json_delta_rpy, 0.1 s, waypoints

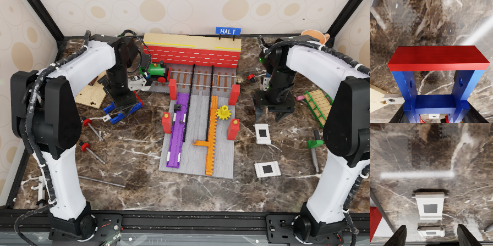R 320 -239 66, -29 0 -96, -2 -100 0, 62. L 375 242 56, -12 20 -97, -81 -59 -2, 59. Camera -3 5 702, 43 3 -90, 1 -100 -3

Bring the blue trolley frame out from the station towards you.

{"right": {"position": {"x": 0.1, "y": -0.2, "z": -0.1}, "rotation": {"roll": -0.2, "pitch": -0.3, "yaw": -0.2}, "grip": 0.67}, "left": {"position": {"x": -29.2, "y": -59.1, "z": 62.1}, "rotation": {"roll": -3.3, "pitch": -4.4, "yaw": 8.5}, "grip": 0.20}}
